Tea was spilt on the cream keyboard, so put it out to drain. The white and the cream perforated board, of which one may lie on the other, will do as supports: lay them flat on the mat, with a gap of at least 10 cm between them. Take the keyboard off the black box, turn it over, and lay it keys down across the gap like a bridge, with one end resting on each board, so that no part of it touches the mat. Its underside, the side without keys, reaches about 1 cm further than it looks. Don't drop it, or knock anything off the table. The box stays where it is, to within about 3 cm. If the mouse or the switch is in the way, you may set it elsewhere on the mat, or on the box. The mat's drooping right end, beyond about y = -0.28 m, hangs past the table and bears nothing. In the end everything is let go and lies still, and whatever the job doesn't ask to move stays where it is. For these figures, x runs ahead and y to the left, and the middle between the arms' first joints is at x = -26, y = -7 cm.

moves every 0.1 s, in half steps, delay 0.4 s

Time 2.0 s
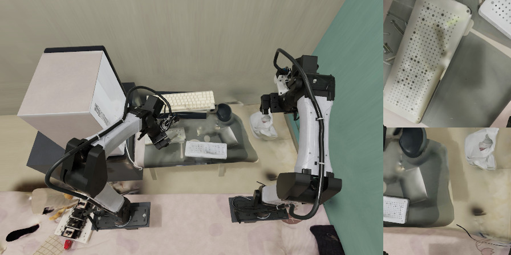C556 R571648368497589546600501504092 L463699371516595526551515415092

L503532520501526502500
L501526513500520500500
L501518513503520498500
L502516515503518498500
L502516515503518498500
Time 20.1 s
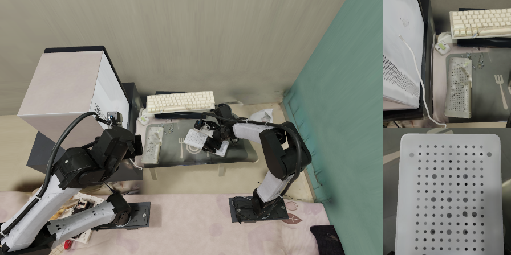C556 R512714373452585523541498591079 L441651343497559581600501503091

R516478526504568502500 L498478497505502497500
R515478528505568504500 L498478497505502497500
R515480533507568503500 L496478498505502497500
R515482536507568503500 L495478496505502497500
R515484536505568501500 L498478497505502497500
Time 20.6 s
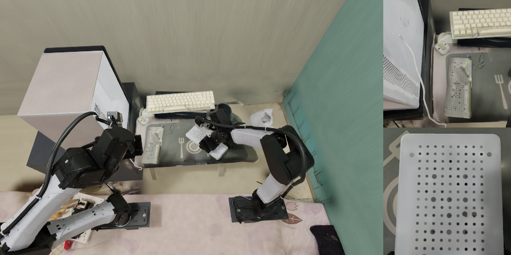C556 R513714374462585536569500572079 L441651343497559581600501503091

R513488537505568501500 L498478497505502497500
R512486539505570501500 L496478498505502497500
R511484538508570502500 L495478496505502497500
R511492538511570503500 L498478497505502497500
R511500538514568503500 L498478497505502497500
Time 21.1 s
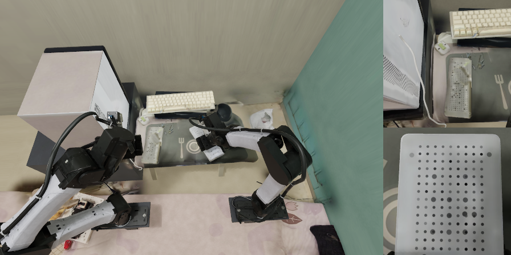C556 R513715376477586545589500545079 L441651343497559581600501503091

R513508529511554503500 L496478498505502497500
R512506523510540501500 L496478498505502497500
R508500521510528501500 L498478497505502497500
R505496520510522501500 L498478497505502497500
R504496518510518501500 L498478497505502497500
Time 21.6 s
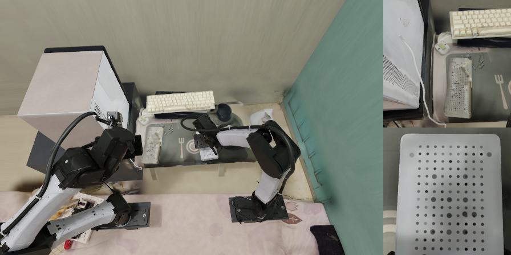C556 R514719377494587549599500512079 L441651343497559581600501503091

R505498516509514499500 L495478496505502497500
R506502513508512498500 L495478496505502497500
R509506511505512497500 L496482498505502497500
R511504510505512497500 L498482497
R511504510505510497500 L498482497
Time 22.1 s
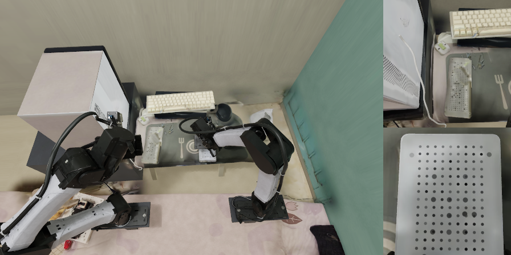C556 R514722377499587549600500500079 L441650343497558581600501503091

R512502509505510497500 L498482497
R511502507503510498500 L495482496
R513502506502510496500 L495482496
R513502506502508496500 L498482497
R511500507504508495500 L498482497
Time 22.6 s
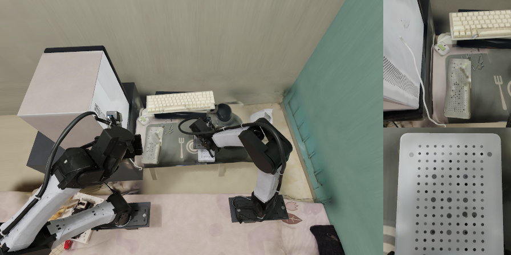C556 R514723378500587550600501499079 L441650343497558581600501503091

R511500507502508496500 L498482497
R513500506502508496500 L496482498
R511500507502508496500 L495482496
R511500507502508496500 L497484495
R511500507502508496500 L498482497
R511500507502508496500 L496482498
R511500507502508496500 L495482496
R511500507502508496514 L497482495
R511500507503508498513 L498484497
R509498506503506498508 L496482498
R505498504 L495482496
R502498503 L498482497
R502498503 L498482497
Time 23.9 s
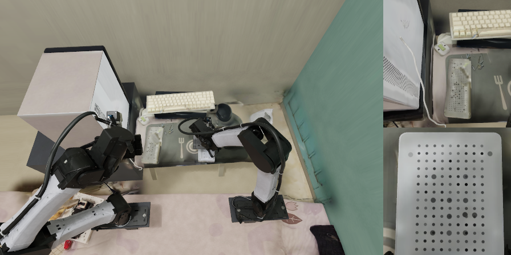C556 R514723378501587550600501497087 L441650343497558581600501502091

R500456507509502504500 L498484497
R495414510517504508500 L496482498
R489390509527514517500 L495482496
R478378514537522527500 L497482495
R471402510539528530500 L498482497
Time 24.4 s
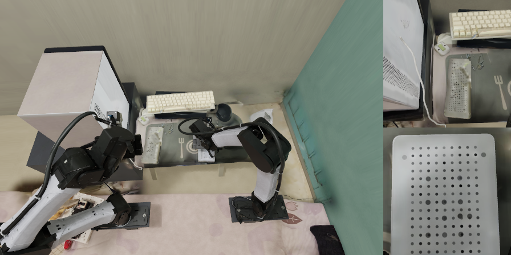C556 R515724378503586550600500495091 L441650343497558581600501502091

R477430505538532531500 L498482497
R480448505535534535500 L495482496
R485458502532534534500 L495482496
R483468503532534537500 L496484498
R482476504532532537500 L498484497
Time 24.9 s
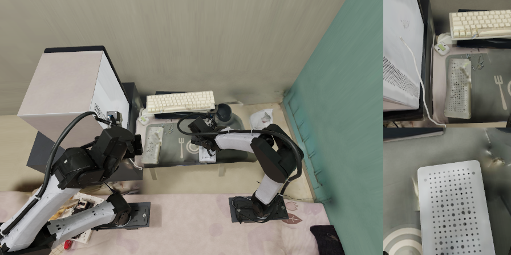C556 R512710378501579562598510485091 L441650343497558581600501502091

R482484501530532538496 L497482495
R485492502527530537500 L498482497
R487494498526526536500 L496482498
R488490500524524535500 L495482496
R486484499525522537500 L498482497
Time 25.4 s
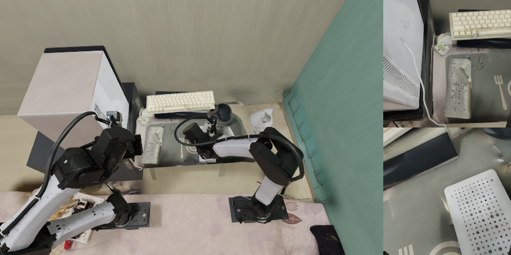C556 R506705380498564577588538471091 L441650343497558581600501502091

R487484501526520538500 L498482497
R487486501523518538500 L498482497
R487490501522516536500 L498482497
R483488503523514538495 L495484496
R483492506522512536495 L495486496
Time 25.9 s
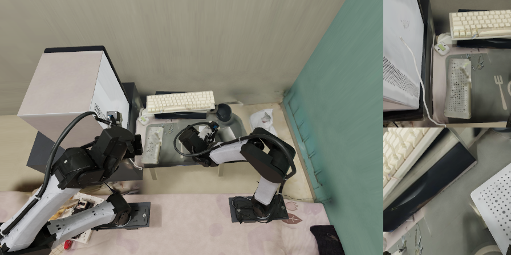C556 R500703381495547588569566469088 L441650343497558581600501502091

R478488514519510535495 L498492497
R474482518519508535500 L499494498
R470482532521508539500 L499496498
R466480544522508540500 L499496498
R465488554517506536495 L499496498
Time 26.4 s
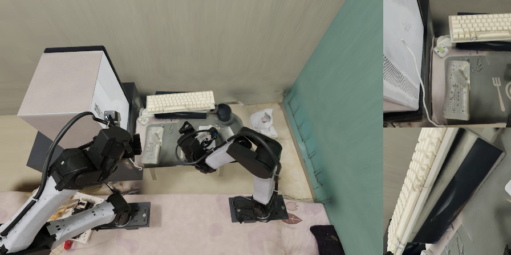C556 R495699384493529595542588477083 L441649343498557582600499502091

R468492555514502531495 L497496499
R474490553514500527500 L497496499
R478488541511498522500 L499496498
R481490535507496512500 L499496498
R484488531506496510500 L499496498
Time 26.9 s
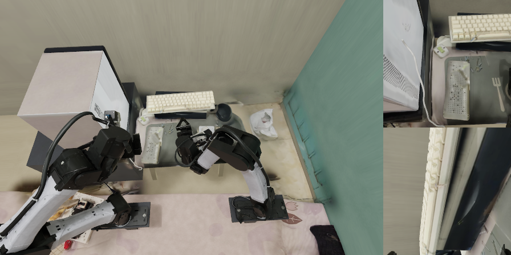C556 R488699391492514599516598488078 L441648343498557582600499502091

R486486532507496508500 L499496498
R487488529506496506500 L499496498
R486488527506496506500
R488486526506496506500
R488486526506496506500
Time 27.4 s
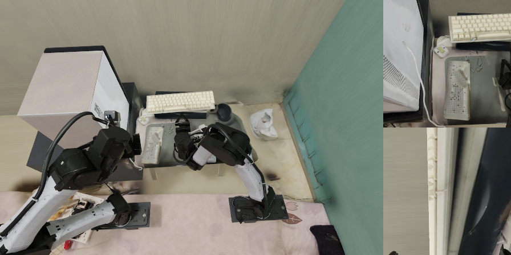C556 R485700397494508599505600492077 L441648342499557582600500502091

R488486523505496504500
R490486518505496504500
R492484514504496502500
R495484510
R495484510
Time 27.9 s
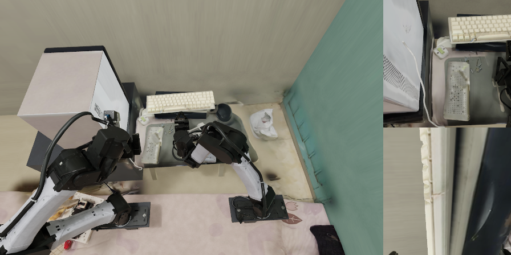C556 R484700401494507600502600493077 L440648342499556583600500502091

R495484510
R495484510
R496484512
R495484510
R496486509
R495488508
R495488508
R495486508
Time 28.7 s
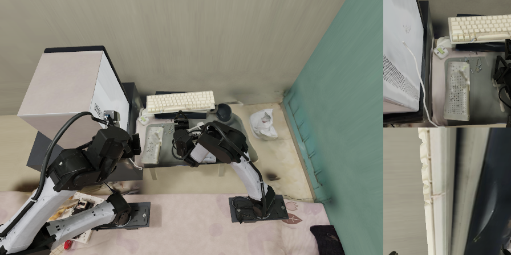C556 R484700402494506600501600494077 L440648342499556583600500502091

R497488507
R497488507
R497488507
R497488507
R497488507
R497488507
R496488505
R497490502
R498492501
R498494501
R498494501
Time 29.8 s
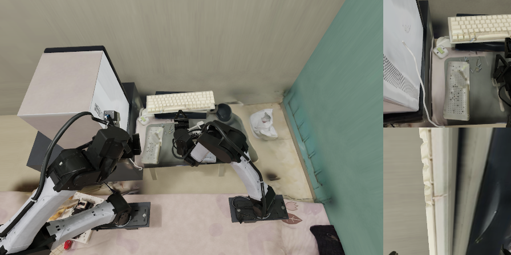C556 R483700403493506600501600494077 L441648342499557583600500501091

R498494501
R500494500
R500494500
R500496500
R500496500
R500496500
R500496500
R500496500
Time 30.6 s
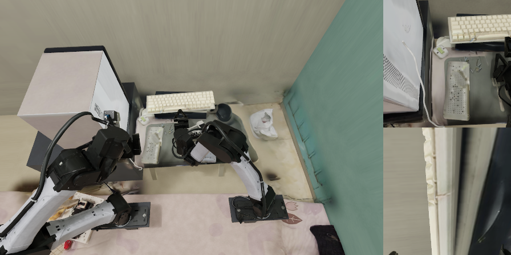C556 R483699403492505600501600495076 L441648342499557582600500501091

hold
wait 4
R499498517500500500489
R499498529500500500489
R499500536500500500494
R498512524
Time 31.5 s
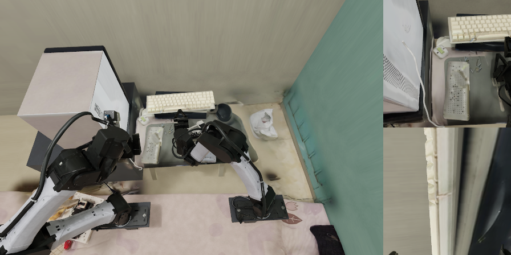C556 R483699403492505600502600495076 L441648342499557582600500501091

R494522518495498496492
R495528515494498494492
R496526516495498496500
R497524518495498496500
R497526518495498496500
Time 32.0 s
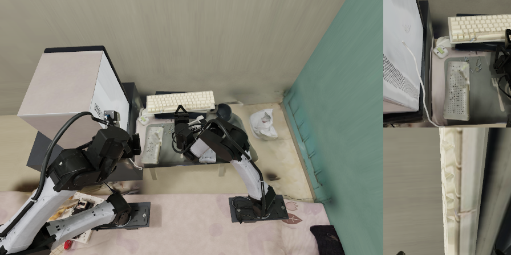C556 R483695408493503600499600497063 L441648342499557582600500501091

R497526518495498496500
R496526512495498496500
R497526507495498496460
R496526500495500496460
R497514499499500498463
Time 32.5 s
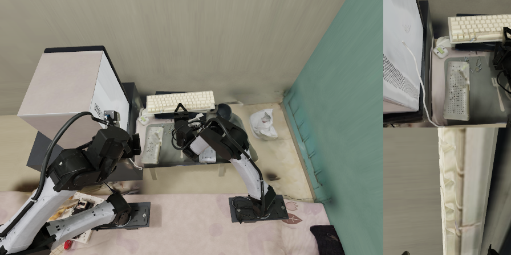C556 R483696412492503600499600497058 L441648342499557582600500501091

R498508501500500500471
R497508499500500500471
R498508501500500500471
R498508501
R498508501
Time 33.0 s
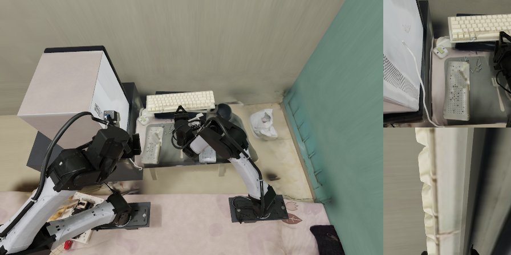C556 R483698413492505600501600495030 L441648342499557582600500501091

R498508501
R497508499
R497508499
R498506501
R498508501
R497506499
R497506499
R498506501
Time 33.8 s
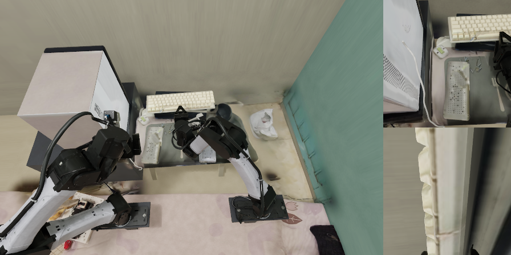C556 R483698413492505600501600496030 L441648342499557582600500501091

R498506501
R497506499
R497506499
R498506501
R497460502505500509490
R495412503515500517490
R497380499515502517490
R500348496514502515490
R500350496517502516490
R501326471521502511490
R499342472520502514490
R504354476522504517490
R506338459522504513490
R505360462518504510490
R506358438516506504490
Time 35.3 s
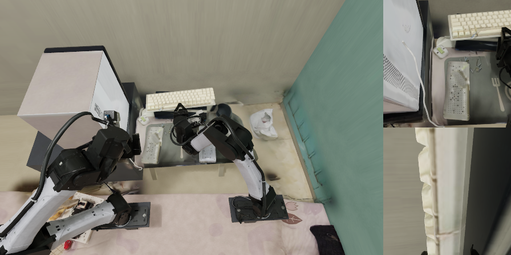C556 R483692413492508599506600492030 L441648342499557582600500501091

R507358423519506500490
R511376433518508503490
R514378431516508500490
R520386425513510494490
R524384408513512490490
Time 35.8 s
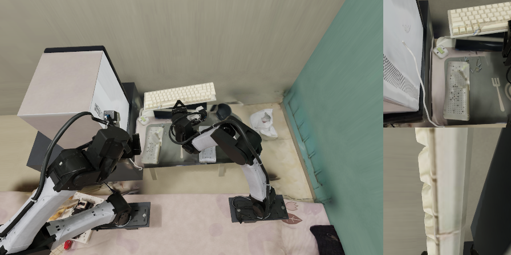C556 R483682407492507599512599494030 L441648342499557582600500501091

R521378403513512490490
R524378401513512490490
R531384404512512488490
R534400428511514495490
R533418459513512457490
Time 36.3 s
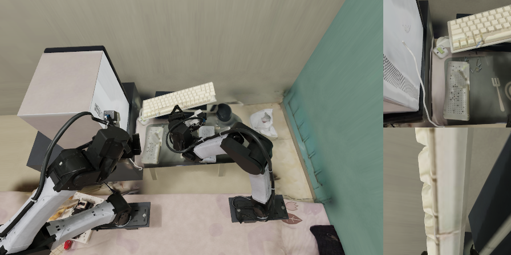C556 R482675393493508599528596494030 L441648342499557582600500501091

R531432479514508415490
R528442485512506378490
R526440484512502362490
R524438485513502356490
R524434485514500353490
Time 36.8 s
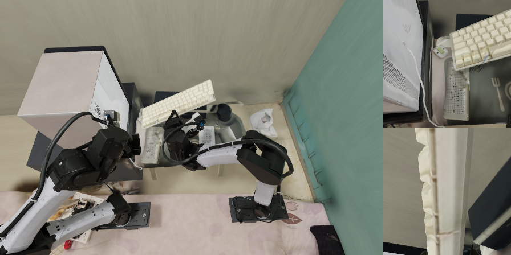C556 R481666381494507600550587497030 L441648342499557582600500501091

R522434486515500351490
R522432486515500351490
R522432486515500351490
R521432485515500351490
R520456467512502385490
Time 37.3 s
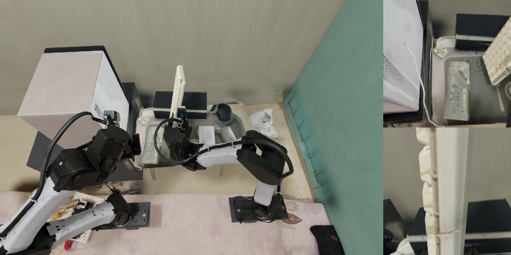C556 R482668381496508600599509504030 L441648342499557582600500501091

R518480449511504418490
R517502436509504445490
R513516433508506455490
R515510451506508471490
R516520453505508469490
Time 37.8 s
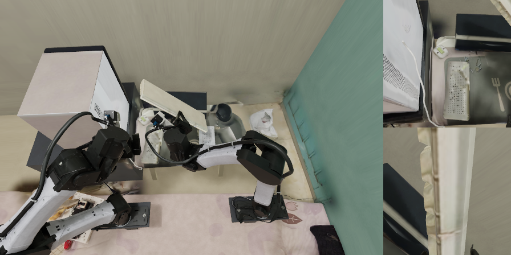C556 R483668379496507600564424508030 L441648342499557582600500501091

R515530448504508467490
R514522454504508476490
R511530453503508475490
R513534452503508475490
R515530456503510477490
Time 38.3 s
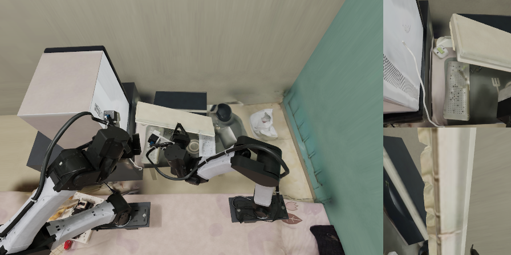C556 R483676369495506600537407507030 L441648342499557582600500501091

R516540460504510479490
R517546466504510484490
R520540471503510486490
R521546478504510488490
R517546482506512494490
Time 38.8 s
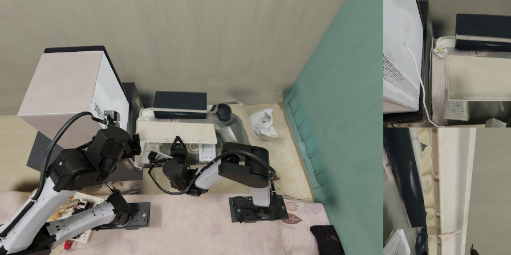C556 R482687361495507600514401507030 L441648342499557582600500501091

R518554487506512494490
R518554487502512492490
R517532490502510496490
R509514492503508505490
R504506495503506510490
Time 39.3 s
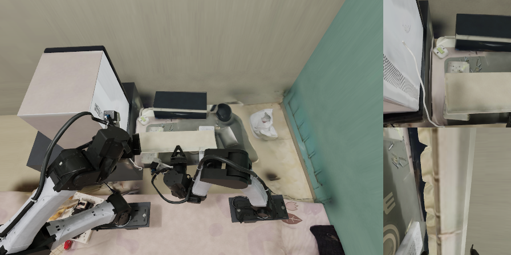C556 R482701358495506600504400506030 L441648342499557582600500501091

R500506496504506507490
R498504497502504508490
R496498498502504508490
R496498498501504506490
R496504498
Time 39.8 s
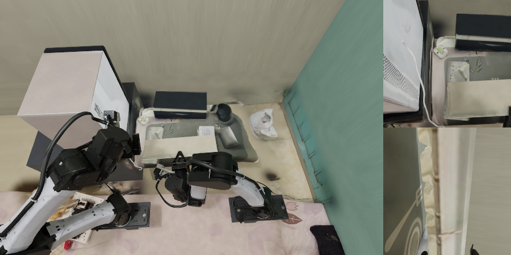C556 R483712357496508600496400507030 L441648342499557582600500501091

R497506499501502502490
R497508499
R498504497
R500504496
R501504497
